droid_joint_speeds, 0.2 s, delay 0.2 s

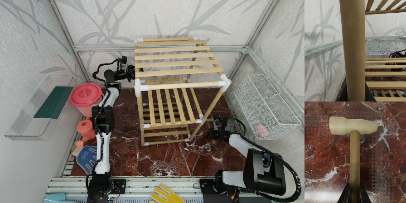R joints -10 78 32 -13 -8 -8, 303 -336 43, 53 5 -84, 1 -100 -5, 15. L joints -2 144 128 59 76 -42, 560 125 356, 14 -98 17, -99 -15 -2, 16. Camera -120 64 893, 63 -1 -78, 0 -100 1

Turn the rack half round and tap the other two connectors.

[0.05, 0.24, -0.23, 0.50, 0.11, 0.01, 1.00, 0.00, 0.00, 0.00, 0.00, 0.00, 0.00, 1.00]
